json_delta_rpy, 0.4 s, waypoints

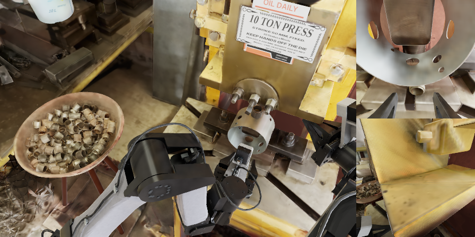R 441 -157 235, 52 85 -1, 85 -52 -3, 0. L 404 -46 54, 99 1 -13, 1 -100 -2, 51. Camera -87 -100 757, 59 30 -76, 45 -89 0

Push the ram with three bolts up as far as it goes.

{"right": {"position": {"x": 3.4, "y": -0.3, "z": -9.4}, "rotation": {"roll": 0.0, "pitch": -0.1, "yaw": 0.6}}, "left": {"position": {"x": -0.4, "y": -2.7, "z": 2.9}, "rotation": {"roll": -0.4, "pitch": -0.7, "yaw": -0.6}}}
